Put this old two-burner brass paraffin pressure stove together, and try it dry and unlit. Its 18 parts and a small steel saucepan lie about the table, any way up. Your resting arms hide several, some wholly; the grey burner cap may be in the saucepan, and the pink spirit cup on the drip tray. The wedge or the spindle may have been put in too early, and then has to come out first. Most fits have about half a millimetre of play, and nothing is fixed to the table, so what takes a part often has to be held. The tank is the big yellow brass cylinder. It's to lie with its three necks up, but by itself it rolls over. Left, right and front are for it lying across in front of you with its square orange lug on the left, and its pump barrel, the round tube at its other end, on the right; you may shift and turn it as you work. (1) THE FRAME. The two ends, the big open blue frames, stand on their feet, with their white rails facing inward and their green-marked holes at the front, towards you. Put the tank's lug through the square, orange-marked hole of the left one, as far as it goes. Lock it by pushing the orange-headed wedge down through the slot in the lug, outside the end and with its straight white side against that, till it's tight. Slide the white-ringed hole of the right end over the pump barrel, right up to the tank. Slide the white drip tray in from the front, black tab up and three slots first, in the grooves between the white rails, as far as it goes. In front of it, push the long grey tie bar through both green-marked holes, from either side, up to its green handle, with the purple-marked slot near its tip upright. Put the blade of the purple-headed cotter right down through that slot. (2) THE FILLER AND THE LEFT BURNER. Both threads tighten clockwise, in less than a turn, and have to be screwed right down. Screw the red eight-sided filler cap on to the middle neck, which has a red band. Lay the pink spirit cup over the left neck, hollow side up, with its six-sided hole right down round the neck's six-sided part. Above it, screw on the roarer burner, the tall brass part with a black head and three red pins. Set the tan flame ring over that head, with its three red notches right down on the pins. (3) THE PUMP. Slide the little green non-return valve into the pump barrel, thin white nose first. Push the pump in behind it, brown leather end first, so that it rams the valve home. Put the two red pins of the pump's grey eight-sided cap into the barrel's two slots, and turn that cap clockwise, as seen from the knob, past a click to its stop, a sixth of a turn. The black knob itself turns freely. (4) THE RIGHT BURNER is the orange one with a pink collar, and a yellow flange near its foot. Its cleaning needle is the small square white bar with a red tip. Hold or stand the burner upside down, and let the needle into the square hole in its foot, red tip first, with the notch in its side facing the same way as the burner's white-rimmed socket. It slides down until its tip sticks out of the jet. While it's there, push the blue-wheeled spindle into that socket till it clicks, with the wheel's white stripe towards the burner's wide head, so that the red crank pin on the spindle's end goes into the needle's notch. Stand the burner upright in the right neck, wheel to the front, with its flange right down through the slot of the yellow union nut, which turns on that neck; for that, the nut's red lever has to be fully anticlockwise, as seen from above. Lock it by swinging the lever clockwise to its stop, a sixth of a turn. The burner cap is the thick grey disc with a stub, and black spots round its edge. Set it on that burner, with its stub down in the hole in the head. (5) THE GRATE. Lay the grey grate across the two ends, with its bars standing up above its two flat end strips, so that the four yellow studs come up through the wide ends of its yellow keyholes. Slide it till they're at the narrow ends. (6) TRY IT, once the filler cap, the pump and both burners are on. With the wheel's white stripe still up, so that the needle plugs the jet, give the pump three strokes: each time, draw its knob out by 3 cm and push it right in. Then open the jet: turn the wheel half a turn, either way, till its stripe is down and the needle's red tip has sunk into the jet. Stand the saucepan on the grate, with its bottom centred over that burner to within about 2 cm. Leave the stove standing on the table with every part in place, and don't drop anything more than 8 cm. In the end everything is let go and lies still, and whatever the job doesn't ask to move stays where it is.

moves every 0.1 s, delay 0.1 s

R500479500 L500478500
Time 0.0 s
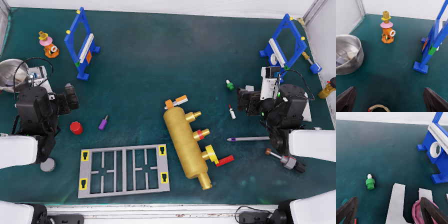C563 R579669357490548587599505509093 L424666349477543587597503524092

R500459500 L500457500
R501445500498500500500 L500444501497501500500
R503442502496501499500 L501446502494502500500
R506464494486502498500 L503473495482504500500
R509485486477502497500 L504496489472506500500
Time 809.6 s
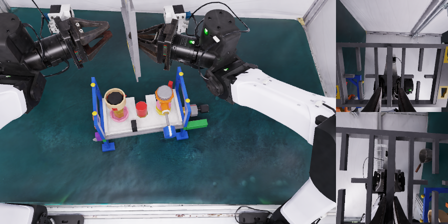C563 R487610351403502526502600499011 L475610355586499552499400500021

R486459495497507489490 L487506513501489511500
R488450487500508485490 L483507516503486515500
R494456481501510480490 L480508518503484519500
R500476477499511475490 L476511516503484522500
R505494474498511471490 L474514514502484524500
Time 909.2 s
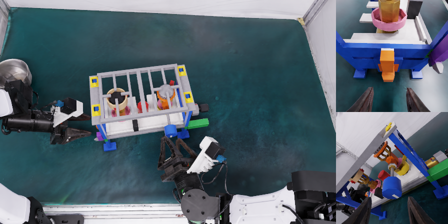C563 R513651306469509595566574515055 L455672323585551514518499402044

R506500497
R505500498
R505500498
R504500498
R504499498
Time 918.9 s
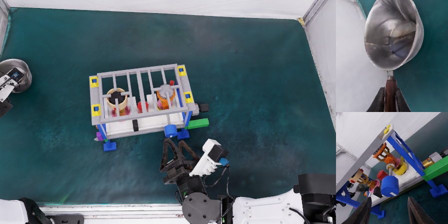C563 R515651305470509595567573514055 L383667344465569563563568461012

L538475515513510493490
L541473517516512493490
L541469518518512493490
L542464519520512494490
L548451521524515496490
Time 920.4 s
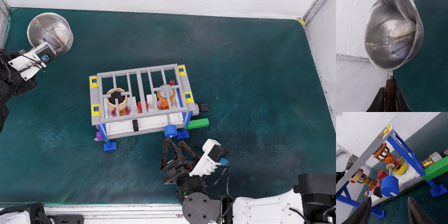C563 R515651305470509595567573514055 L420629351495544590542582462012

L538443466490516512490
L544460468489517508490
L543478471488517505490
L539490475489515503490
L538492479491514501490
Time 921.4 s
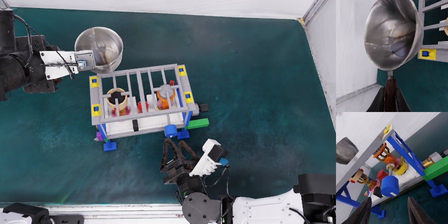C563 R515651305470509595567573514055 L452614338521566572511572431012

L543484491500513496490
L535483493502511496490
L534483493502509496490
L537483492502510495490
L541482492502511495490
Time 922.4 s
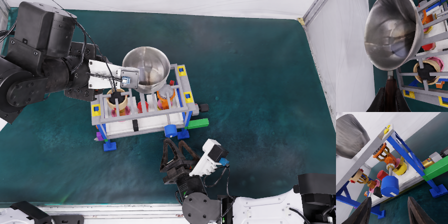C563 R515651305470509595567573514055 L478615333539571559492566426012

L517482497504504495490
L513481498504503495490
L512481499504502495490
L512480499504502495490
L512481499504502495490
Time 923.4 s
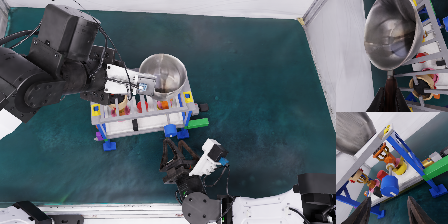C563 R515651305470509595567573514055 L486616330543572554486565425012

L503480501505500495490
L503480501505500495490
L503481501505500495490
L502484501504500496490
L501488500504501497490
L501491499503501498490
L501495499
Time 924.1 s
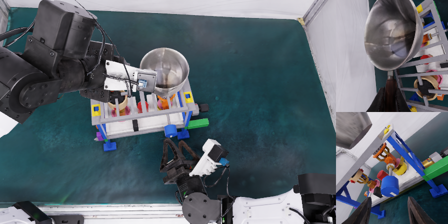C563 R515651305470509595567573514055 L487612331545569557489568427012

hold
hold
L501502500
L501502500
L501502500
hold
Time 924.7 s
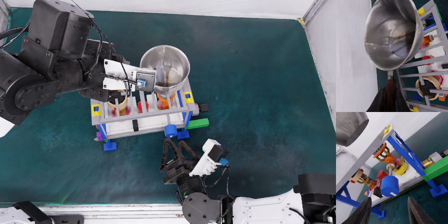C563 R515651305470509595567573514055 L487610331546567558489569428012

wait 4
L501507500
L502513500499500499490
L502513500
L501516498
L501512498
L501511498
L499509498
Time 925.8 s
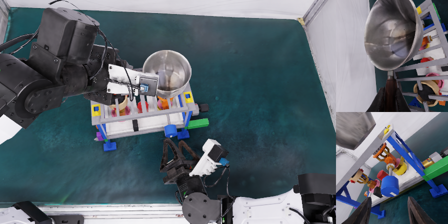C563 R515651305470509595567573514055 L488615331547568557488568428012

L498508498
L498507498
L498507498
L498507498
L497508498
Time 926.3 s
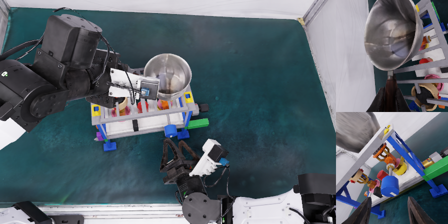C563 R515651305470509595567573514055 L489617331547567557488569428012

L497506498
L497504498
L497503498
L497503498
L497504497
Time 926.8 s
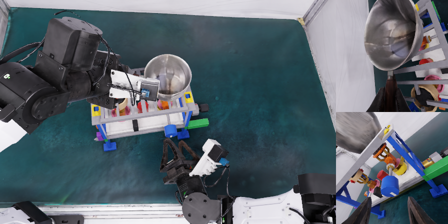C563 R515651305470509595567573514055 L489618331548567557488569429012

L497503498
L498503498
L498503499
L498502500
L499502500
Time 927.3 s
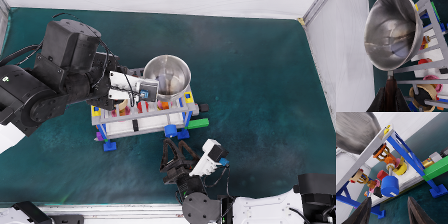C563 R515651305470509595567573514055 L488618331548567557490569428012

L499502500
L499502499
L499502500
L499502500
L499502500
L499502499
hold
L499502500
L499503500
L499504500
L500505499
L500506499
L500506500
L499505500
L499505500
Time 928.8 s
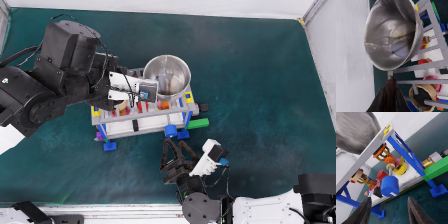C563 R515651305470509595567573514055 L488618330548566558490569429012

L499505500
L499505500
L499505500
L500505500
L500505500
L499505499
L499505500
L499505500
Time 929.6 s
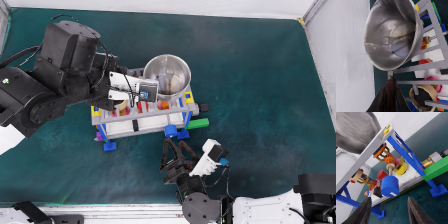C563 R515651305470509595567573514055 L488618331548566558491570429012

L499505499
L499505499
L500503499499500500490
L501501500500500499490
L501501500500500499525
L501501499500500500525
L500500499499500500520
L501496500
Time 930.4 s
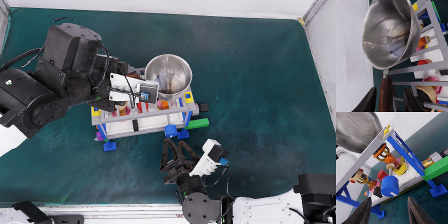C563 R515651305470509595567573514055 L488620331548566558491569428036

L501495500
L501495500
L499490498
L497485495
L492472489
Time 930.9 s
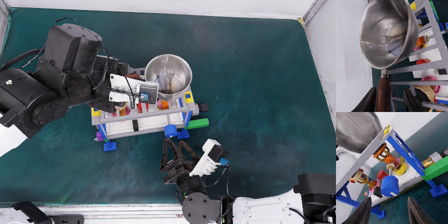C563 R515651305470509595567573514055 L488620330548567557490568428036

L487462484
L486449484
L488443485
L493460489
L495484492
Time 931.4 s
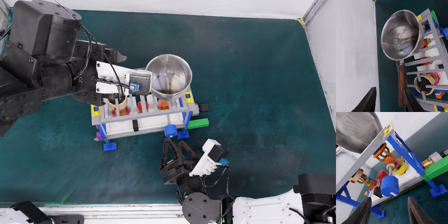C563 R515651305470509595567573514055 L486603327549563560492571431036

L496506495496501502500
L498508497496501502500
L499503498
hold
hold
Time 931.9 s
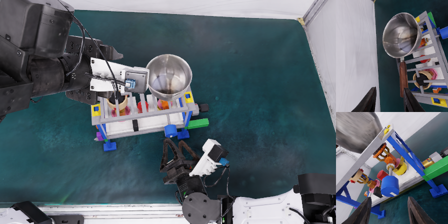C563 R515651305470509595567573514055 L485602325548566557491569428036

L500498501
L500498501
L500498501
L501498501
L501498501
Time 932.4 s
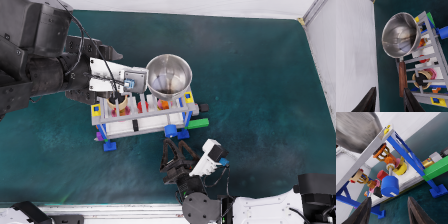C563 R515651305470509595567573514055 L484602325549566557491569428036

L500498501
L500498501
L501498501
L501498500
L500498501
L500498501
L500498500
L500498500
L500498500
L500498501
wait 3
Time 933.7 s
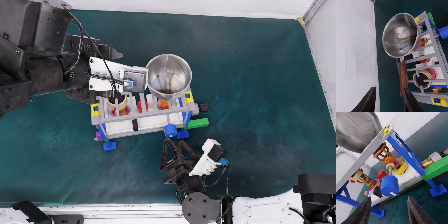C563 R515651305470509595567573514055 L485602325549566557490569428036

done
